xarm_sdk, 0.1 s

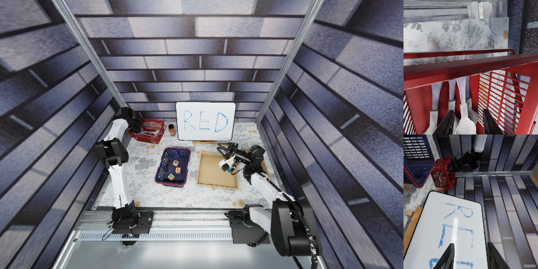R 308 -158 254, 50 87 -1, 1 0 100, 40. L 591 427 91, 49 1 -87, 87 -14 48, 35. Camera -50 -58 799, 63 0 -77, -1 -100 0
right.set_servo_cartesian([308.2, -157.6, 254.4, 90.4, -0.4, 150.2])
right.set_gripper_position(358)
left.set_servo_cartesian([591.4, 426.7, 90.9, 151.2, -4.4, 83.4])
left.set_gripper_position(318)

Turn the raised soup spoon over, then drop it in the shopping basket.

right.set_servo_cartesian([308.1, -157.5, 254.4, 90.4, -0.5, 150.2])
right.set_gripper_position(357)
left.set_servo_cartesian([583.5, 420.7, 144.6, 148.1, -5.4, 83.6])
left.set_gripper_position(322)
